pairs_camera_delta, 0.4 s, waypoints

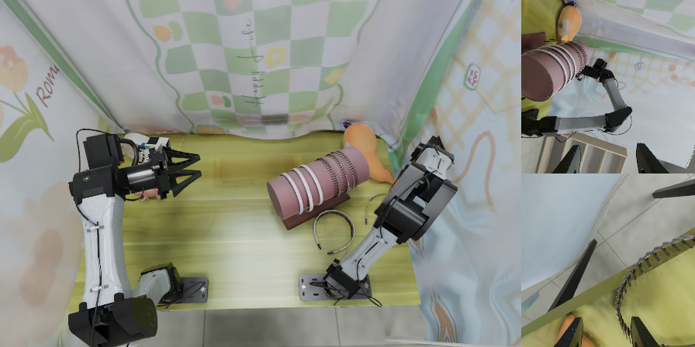R 441 62 990, 5 41 91, -60 74 -31, 41. L -146 -16 693, 93 -22 30, 6 -70 -71, 47. Camera 954, -2 -45 -89

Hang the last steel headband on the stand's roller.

R: position x=-6 y=+16 z=+17 rotation rx=-0.9 ry=-2.3 rz=-0.1 grip=+1 | L: position x=+0 y=+0 z=+0 rotation rx=-0.1 ry=+0.1 rz=+0.0 grip=+1
